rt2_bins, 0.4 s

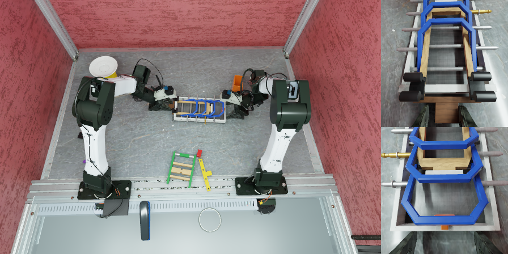R 345 -212 24, 6 64 -77, 100 -9 0, 70. L 372 58 33, -4 -75 -66, -100 8 -3, 34. Camera -195 -17 917, 46 -2 -89, -3 -100 0

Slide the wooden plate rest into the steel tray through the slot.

0 128 128 128 128 128 128 75 128 128 129 129 129 128 168
